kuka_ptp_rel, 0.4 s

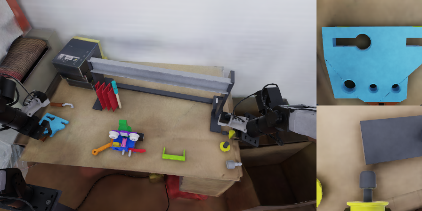R joints 15 99 56 -30 -15 -65, 326 -261 26, 20 34 -92, 97 -17 15, 29. L joints 18 71 38 -43 8 30, 221 454 41, 25 -5 -97, -23 -97 0, 91. Camera -49 -39 673, 57 10 -81, 17 -99 0

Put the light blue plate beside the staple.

R: PTP_REL {A1 8.15, A2 -15.87, A3 -1.50, A4 -9.81, A5 10.11, A6 28.79}
R: GRIP(15.8)
L: GRIP(91.7)
